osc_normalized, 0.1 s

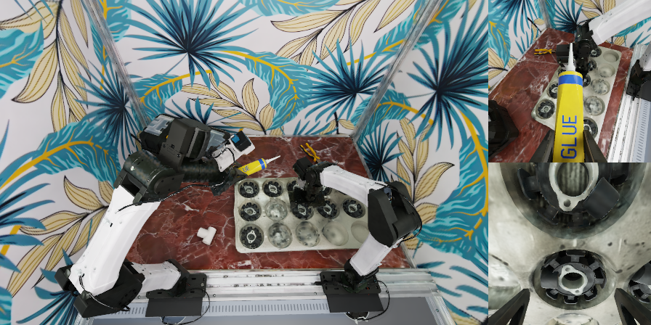R 280 -183 54, 0 0 -100, 2 -100 0, 91. L 197 83 418, 38 -71 -59, -90 -42 -7, 28. Camera -123 87 862, 62 -2 -79, -2 -100 2

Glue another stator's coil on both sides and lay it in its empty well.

[0.000, 0.000, 0.000, 0.000, 0.000, 0.000, -1.00, 0.000, 0.000, 0.000, 0.000, 0.000, 0.000, 0.45]
